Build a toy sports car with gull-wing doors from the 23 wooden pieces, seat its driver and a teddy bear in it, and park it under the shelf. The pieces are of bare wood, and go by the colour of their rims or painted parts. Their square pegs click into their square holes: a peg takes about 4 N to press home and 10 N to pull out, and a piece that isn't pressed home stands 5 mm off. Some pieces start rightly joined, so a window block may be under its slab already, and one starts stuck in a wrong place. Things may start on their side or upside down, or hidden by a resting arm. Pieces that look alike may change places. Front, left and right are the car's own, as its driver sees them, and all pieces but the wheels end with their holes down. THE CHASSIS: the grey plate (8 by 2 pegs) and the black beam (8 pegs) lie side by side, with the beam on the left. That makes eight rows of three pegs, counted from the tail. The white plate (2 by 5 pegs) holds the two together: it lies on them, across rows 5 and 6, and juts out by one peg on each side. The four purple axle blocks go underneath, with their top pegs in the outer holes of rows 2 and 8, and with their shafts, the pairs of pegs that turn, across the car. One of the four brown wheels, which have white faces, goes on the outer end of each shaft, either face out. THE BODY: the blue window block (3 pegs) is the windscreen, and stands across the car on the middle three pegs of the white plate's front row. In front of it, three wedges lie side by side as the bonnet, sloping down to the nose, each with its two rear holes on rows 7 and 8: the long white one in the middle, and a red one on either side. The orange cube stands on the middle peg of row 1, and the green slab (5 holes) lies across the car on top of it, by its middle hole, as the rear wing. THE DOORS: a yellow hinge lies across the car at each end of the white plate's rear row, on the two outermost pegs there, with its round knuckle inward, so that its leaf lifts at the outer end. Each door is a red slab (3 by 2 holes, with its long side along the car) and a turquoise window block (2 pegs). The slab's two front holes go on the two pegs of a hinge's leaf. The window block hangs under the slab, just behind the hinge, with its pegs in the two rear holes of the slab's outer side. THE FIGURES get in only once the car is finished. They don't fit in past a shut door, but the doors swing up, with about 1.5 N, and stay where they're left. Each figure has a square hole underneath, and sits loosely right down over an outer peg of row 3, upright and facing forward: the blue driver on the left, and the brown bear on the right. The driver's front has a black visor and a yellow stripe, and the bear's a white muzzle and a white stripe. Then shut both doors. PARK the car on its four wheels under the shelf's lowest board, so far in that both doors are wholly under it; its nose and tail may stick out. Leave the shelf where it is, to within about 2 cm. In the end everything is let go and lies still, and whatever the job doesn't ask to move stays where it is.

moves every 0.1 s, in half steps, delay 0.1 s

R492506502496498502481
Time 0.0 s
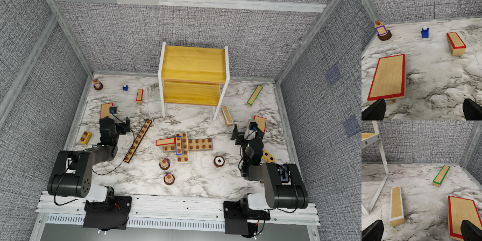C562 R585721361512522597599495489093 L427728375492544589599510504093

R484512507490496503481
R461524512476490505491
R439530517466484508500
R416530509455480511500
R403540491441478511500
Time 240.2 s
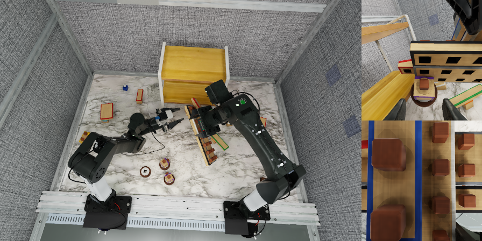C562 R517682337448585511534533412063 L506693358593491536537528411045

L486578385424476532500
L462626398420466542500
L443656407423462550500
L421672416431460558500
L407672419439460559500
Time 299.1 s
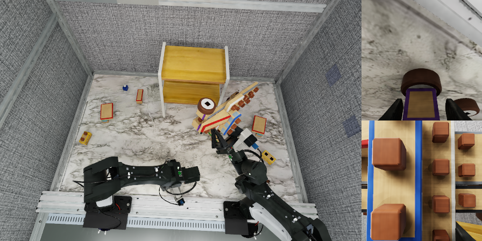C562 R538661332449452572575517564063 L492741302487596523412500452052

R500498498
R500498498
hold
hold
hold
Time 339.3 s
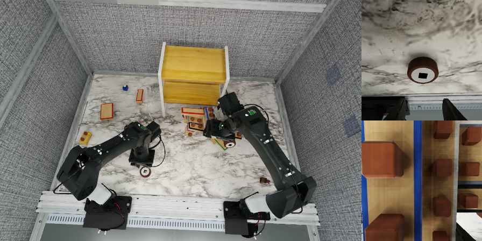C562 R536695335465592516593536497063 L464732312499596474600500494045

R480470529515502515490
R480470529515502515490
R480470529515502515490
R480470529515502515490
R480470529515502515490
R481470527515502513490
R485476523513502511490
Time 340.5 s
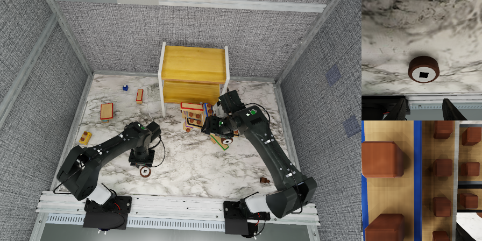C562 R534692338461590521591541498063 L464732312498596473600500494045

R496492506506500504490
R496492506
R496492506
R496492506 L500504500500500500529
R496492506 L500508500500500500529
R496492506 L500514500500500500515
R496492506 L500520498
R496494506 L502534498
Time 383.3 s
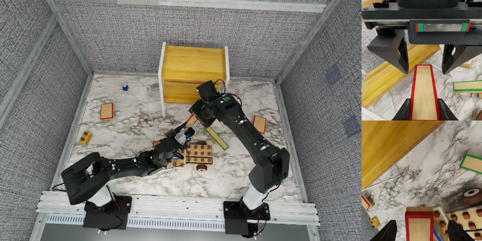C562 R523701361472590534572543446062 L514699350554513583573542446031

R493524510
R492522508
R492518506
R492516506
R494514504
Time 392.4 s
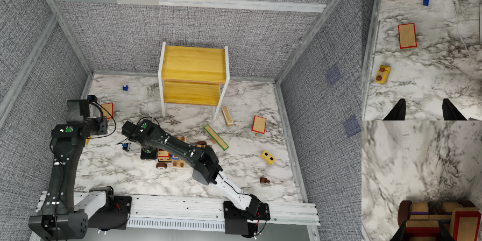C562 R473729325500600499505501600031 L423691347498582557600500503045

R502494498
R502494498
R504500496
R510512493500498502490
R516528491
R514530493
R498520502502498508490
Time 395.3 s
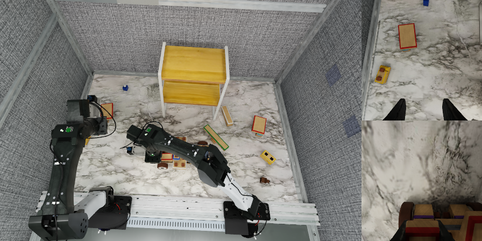C562 R477733323499600500504500600031 L423691347498582557600500503045

hold
hold
R502502504
R502502504
hold
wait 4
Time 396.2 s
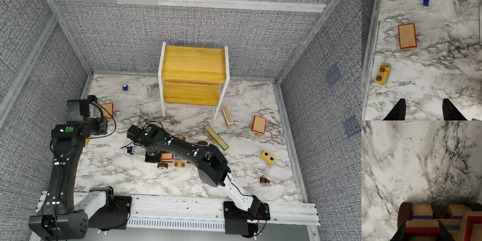C562 R477733323499600500504500600031 L423691347498582557600500503045

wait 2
R500502498
R500506498
R500508498
R500512498
R500516498498500496490
R500518498
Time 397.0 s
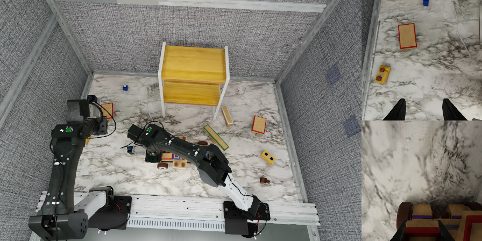C562 R477733324498600501504500600031 L423691347498582557600500503045

R500520498
R500524498496500494490
R500526498496500494490
R500528498496500494490
R500530498496500494490
R502528498496500494490
R502528498496500494490
R500528498496500494490
R502528498496500494490
R502528498496500494490
R502530498496500494490
R500528498496500494490
R500528498496500494490
R500528498496500494490
R502528498496500494490
R502528498496500494490
R500528498496500494490
R500528498496500494490
R502528498496500494490
R500528498496500494490
R500528498496500494490
R500528498496500494490
R500528498496500494490
R502528498496500494490
R500500500500500500490
R500500500
hold
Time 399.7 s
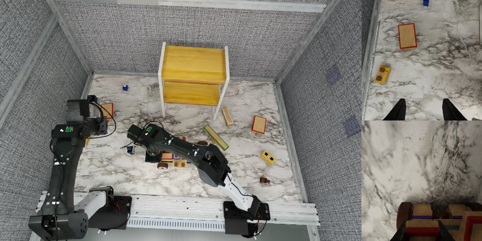C562 R477733324499600500504500600031 L423691347498582557600500503045

hold
R502514496498500498490
R504528492496500496490
R506528494
R508526498496500494490
R504520502
R500514506
R496514506
R494514506
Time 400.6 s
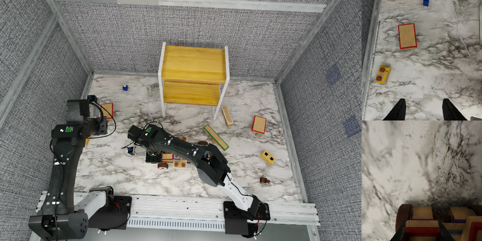C562 R477735323500600499504501600031 L423691347498582557600500503045

R492514502
R492512498
R496514496
R496512494
R500512494
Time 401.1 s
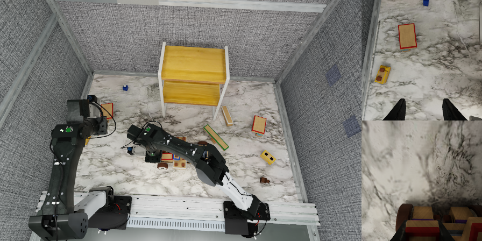C562 R477735323501600498504502600031 L423691347498582557600500503045

R506512496
R506514498
R504516502
R502514500
R502514498
R502514498
R502514498
R502514498
R502514498
R502514498
R502514498
R502522498502500500490
R500528498
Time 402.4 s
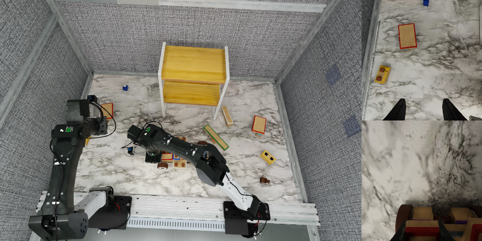C562 R477735323501600498504502600031 L423691347498582557600500503045

R500536496
R500542496498500498490
R502548494
R502556494494500494490
R501564490494500494490
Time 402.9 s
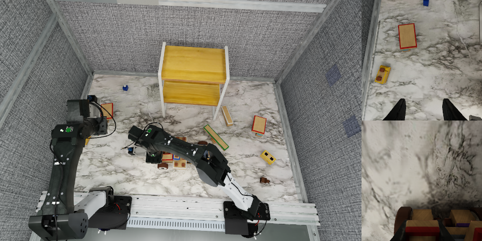C562 R477736323499600499504501600031 L423691347498582557600500503045

R501572490492500492490
R501572490492500492490
R501572490492500492490
R503572490492500492490
R503572490491500490490
R502554492494500492490
R502536494498500496490
R500512498500500498490
R500488502504500502490
R500496500
R500502500502500500490
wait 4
R500502500502500500531
R500502500502500500531
R502502502502500500526
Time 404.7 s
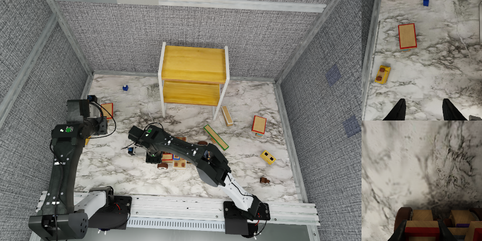C562 R477737323498600499504501600047 L423691347498582557600500503045

R500494502
R500492502
R502492502
R502492502
R502492502
R500478500
R500464500
R500430500500500500500
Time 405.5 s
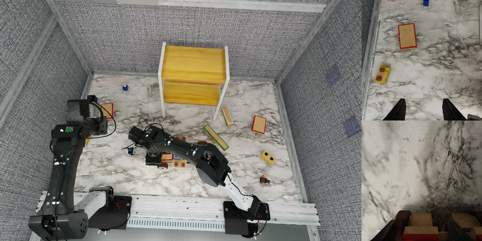C562 R477737324498600500504500600061 L423691347498582557600500503045

R498402502
R527382519500506502500
R564382529496512500500
R618398542496520500500
R645390554499524510500
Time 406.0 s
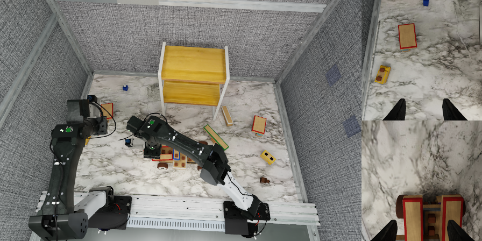C562 R478722328494600501508499600061 L423691347498582557600500503045

R661386547505526520500
R653392544514528529500
R648424536518532535500
R642448536522538539500
R640466540529548544500
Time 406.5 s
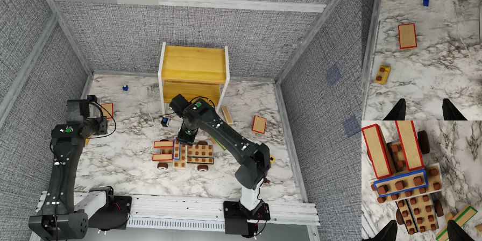C562 R514707337487599505532499595061 L423691347498582557600500503045

R637472547537554548500
R635478547545562554500
R633482547553566555500
R627496555561570555500
R622504565567570552500
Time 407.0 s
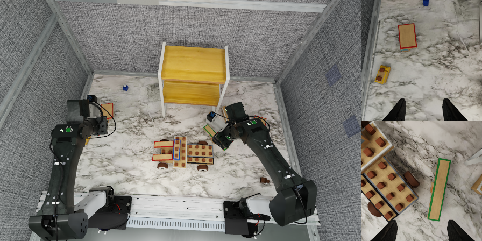C562 R550710340472591532571497571061 L423691347498582557600500503045

R601516587569564544500
R588516605570558536500
R557514627568546528500
R540512640565538522500
R527506635561532517500
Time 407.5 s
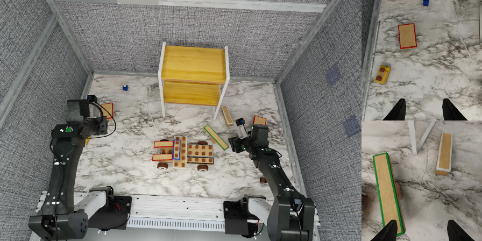C562 R571728349477573564594500534061 L423691347498582557600500503045

R527498623559530515500
R520482605553524509500
R511474594546518505500
R506462574538512502500
R503460556530508502500
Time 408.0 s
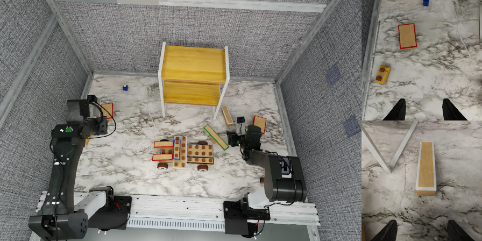C562 R574740364482560578598502521061 L423691347498582557600500503045

R500456542524504501500
R500460534520504501500
R500464528516502501500
R499468526514502501500
R499470524512502501500
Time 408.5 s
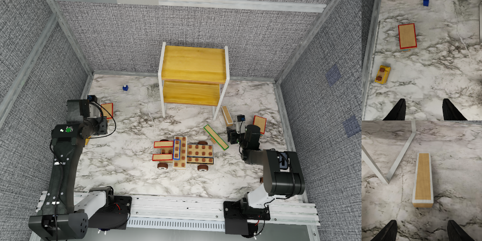C562 R574739367483555582598501520061 L423691347498582557600500503045

R499472522512502501500
R499472522512502501500
R501472522512502501500
R501472522512504499500
R501474522510504499500
R501472522510504499500
R499472522510502501500
R499474522510502501500
R499472522510502501500
R499472522510502501500
R499474522510502501500
R499474522510502501500
R499472522512502501500
R501472522512502499500
R501474522510502499500
R501474520510502499500
R501474522510502499500
R501474522510502499500
R501474522510502499500
R499474522510502499500
R501472522510502499500
R501472520510502501500
R499474518510502501500
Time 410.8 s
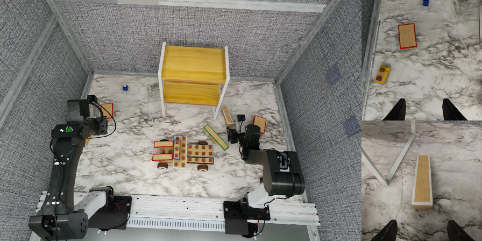C562 R574738368483554582598501519061 L423691347498582557600500503045

R499474518510502501500
R499474518510502499500
R499474518510502499500
R499474518510502501500
R499474518510502501500
R499474518510502501500
R499474518510502499500
R499474518510500499500
R499474518510500499500
R499474518510500499500
R499474518510502499500
R499474518510502499500
R499476516510500499500
R499478514508500502500
R499478514508500502500
R501480514508502500500
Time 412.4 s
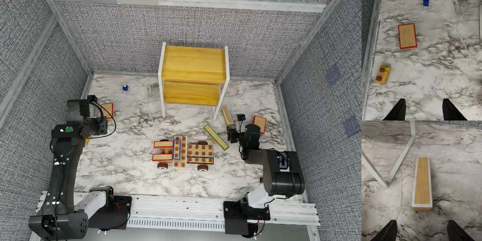C562 R574738368484553583598500519061 L423691347498582557600500503045

R501480514508502500500
R501480514508502500500
R499480514508500502500
R499480514508500502500
R499480514508500500500
R501480514508502500500
R501482512506502500500
R501482512506502500500
R499482512506500502500
R499482512506500502500
R497492520506502502500
R498502528506504500500
R494518536506504500500
R492524542506504500500
R494522544508504502500
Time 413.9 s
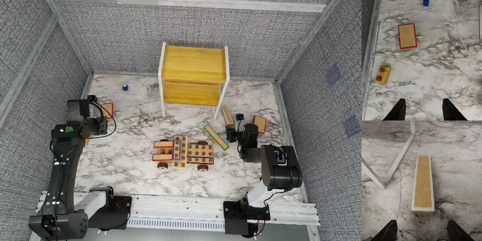C562 R574742370484555582598500519061 L423691347498582557600500503045

R497514546510504501500
R496502540512504501500
R496496534512504501500
R497492524508502502500
R499492516506502502500
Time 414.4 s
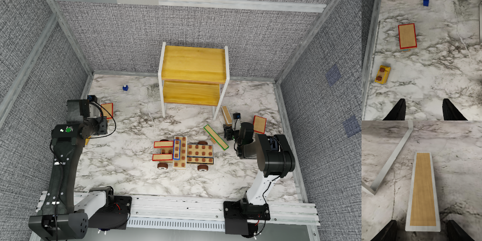C562 R573747376485553583598500518061 L423691347498582557600500503045

R501492512
R499494510
R501492510
R501492510
R501492510
R501492510
R501492510
R500494508
R500494506
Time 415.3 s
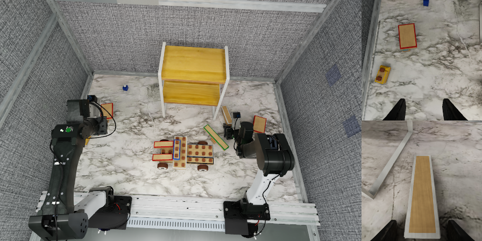C562 R573747377485552584598500518061 L423691347498582557600500503045

R500496502
hold
R498498502502500500460
R500498502502500500460
R500498502502500500460
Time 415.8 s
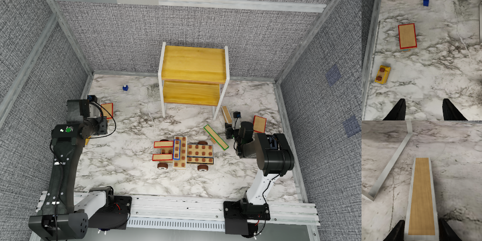C562 R573746377485552584598501518036 L423691347498582557600500503045

R500498500502502500470
R500498500500500500470
R498498500500500500470
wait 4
R500488500 L512502505502506500516
R500476502 L523502509504514500516
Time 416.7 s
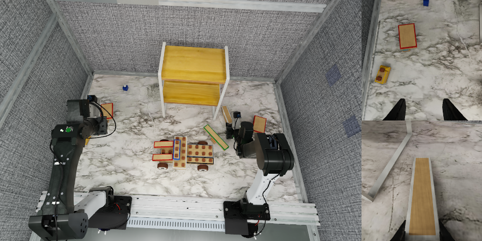C562 R573746377485551584599501517031 L423691347498582557600500503048

R500442500 L555506521512536501508
R500408498 L586510529518558501500
R502386466500494502490 L626514531526582503500
R506390430496490504490 L650506530536598502500
R506428384486486505490 L667496519546606501500
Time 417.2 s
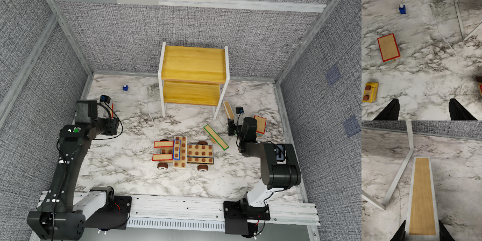C562 R573731377484549586598500518031 L435694350514578561597501476060

R502472350478482507490 L671488507552610499500
R467496344472464496490 L670480487558610499500
R436496349471448486490 L667472473564610496500
R399472383476428467490 L664470451568610492500
R377458409481414453490 L659468435572608490500
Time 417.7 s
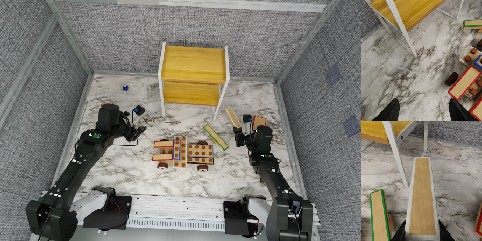C562 R571716354474552581595498531031 L466697349554563555562515423060

R368440437489406441490 L642468424569602488500
R375430447496406434490 L630466417569594484500
R387436444502410432490 L605472438555570485500
R397444440506412430490 L588484459541550488500
R416452433508418431490 L563490482526530491500
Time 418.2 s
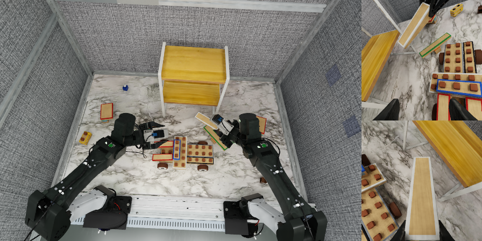C562 R542698346452564560555469577031 L491695337583544534515542410060

R430456430510424435490 L542500496516516493500
R454468434509438445490 L524500495508510496500
R471480442507448454490 L514500493506508496500
R492496456504464466490 L510502491504506498500
R500502468501476474490 L507504490502506498500
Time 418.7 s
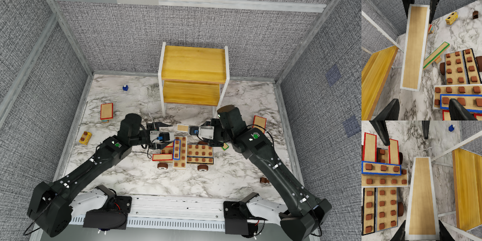C562 R526686336451574545505450587031 L497694337587539531509549413060

R509506477499486484490 L507506490
R507504486499492490490 L507508488
R507502490500494494490 L507508488
R505500490 L507510488
R503500490 L507510488
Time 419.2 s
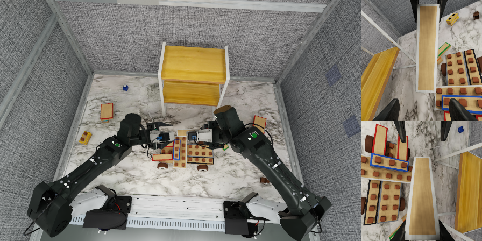C562 R526687334454578543495450586031 L497693338587538531510550414060

R503500490 L505510488
R504500492 L505510488
R504498492 L505510488
R504498492 L505510488
R504498492 L505510488
R504498492 L505508490
R504498492 L506502492
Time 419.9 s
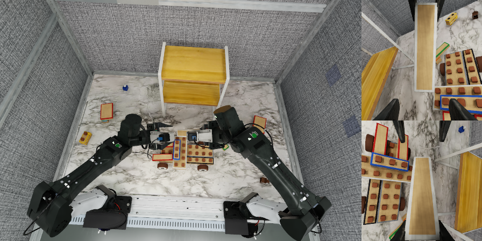C562 R526687334454578542494450586031 L497695337587538531509549413060

R504498492 L504500496
R502498494 L504500498
R500496496
R500496496
R500496496
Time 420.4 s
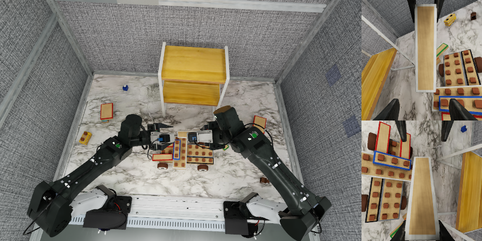C562 R526687333455579541492450586031 L498695336588538529508549413060

R500494496
R500496496
R500496496
R500494498
R500494498
R500494498
R500494498
R500496498
R500496498 L504502502
R500496498 L510506501
R500496498 L512508503
R500496498 L514508507
R500496498 L513508509
R500496498 L509506512
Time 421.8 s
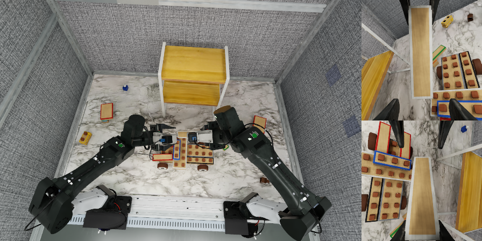C562 R526687333455579541492450586031 L500696336589538527505549413060

R500496498 L509506512500494500500
R498496498 L509506514498494500500
R498498498 L513506513498494500500
L511506515498492500500
L513502515500492500500
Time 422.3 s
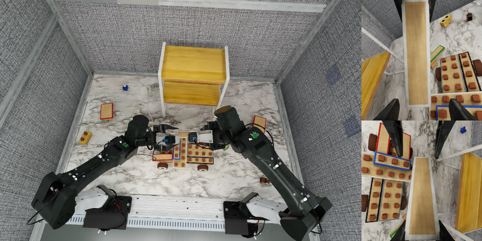C562 R526686333454579541492450586031 L503698336589538526504549413060

L513498517502492498500
L513498519502492498500
L509496518502492498500
L509496518502492498500
L511494517502492498500
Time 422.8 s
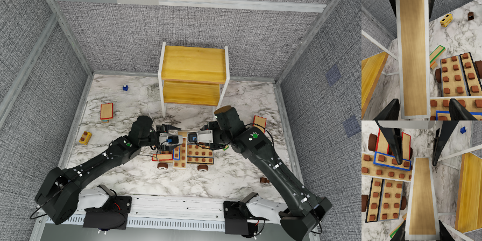C562 R526686333454578542492450586031 L506700337589539526504549413060

L511494517500494498500
L509494516500494500500
L507490516502492498500
L505484516502492498500
L503482516502492498500
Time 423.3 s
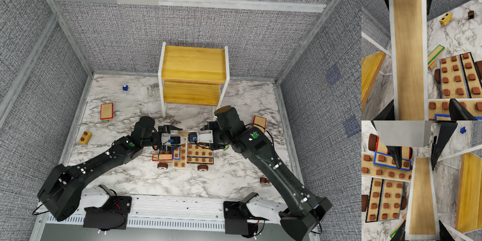C562 R526686333454578542492450586031 L507702337588539526504548412060

L501484516502494498500
L501484516502494498500
L501484516502494498500
L501482516502494498500
L501482516502494498500
L501482516502494498500
L501482516502494498500
L501482516502494498500
L501486514502494498500
L500492508
